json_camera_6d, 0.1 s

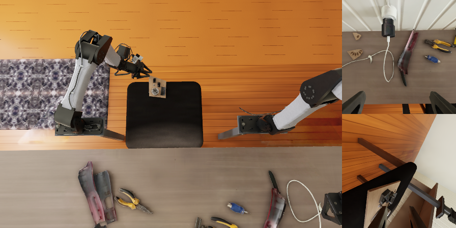R -132 -240 1146, 85 19 49, 51 -47 -72, 31. L 446 258 496, 0 64 77, -100 -1 0, 92. Camera 841, 0 -19 -98
{"right": {"position": [-0.132, -0.240, 1.146], "rotation": [-0.092, -0.864, 0.496, 0.512, -0.468, -0.720], "gripper": 0.031}, "left": {"position": [0.446, 0.258, 0.496], "rotation": [-0.005, 0.772, -0.636, -1.000, -0.005, 0.002], "gripper": 0.092}}

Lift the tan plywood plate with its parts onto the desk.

{"right": {"position": [-0.138, -0.247, 1.151], "rotation": [0.079, -0.929, 0.362, 0.278, -0.328, -0.903], "gripper": 0.030}, "left": {"position": [0.446, 0.258, 0.496], "rotation": [-0.005, 0.772, -0.636, -1.000, -0.005, 0.001], "gripper": 0.092}}
